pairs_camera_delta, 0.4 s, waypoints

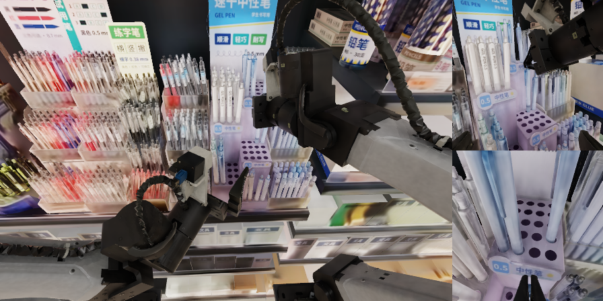R 87 -110 489, -19 -35 92, 98 -15 15, 5. L -8 26 401, 48 -72 49, 87 36 -33, 93. Camera 544, 2 -72 -69

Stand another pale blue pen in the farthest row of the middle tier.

R: position x=+1 y=-2 z=-5 rotation rx=+1.1 ry=-0.7 rz=+0.2 grip=-5 | L: position x=+0 y=+0 z=+0 rotation rx=+0.1 ry=+0.1 rz=-0.1
